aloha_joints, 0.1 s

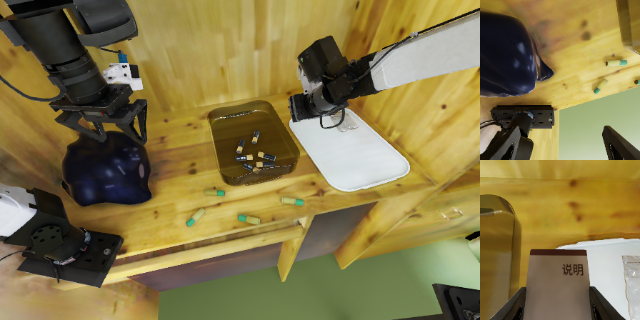R joints 42 120 83 -13 18 16, 432 -78 79, 66 19 -73, 32 -95 4, 63. L joints -37 76 75 -90 0 -37, 159 280 201, -1 0 -100, -1 -100 0, 85. Camera -77 -5 439, 64 17 -75, 17 -98 -7
[-0.647, 1.321, 1.315, -1.571, 0.004, -0.647, 0.90, 0.737, 2.101, 1.455, -0.226, 0.306, 0.279, 0.66]

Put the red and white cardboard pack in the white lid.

[-0.647, 1.321, 1.315, -1.571, 0.004, -0.647, 0.90, 0.683, 2.008, 1.270, -0.042, 0.244, 0.216, 0.55]
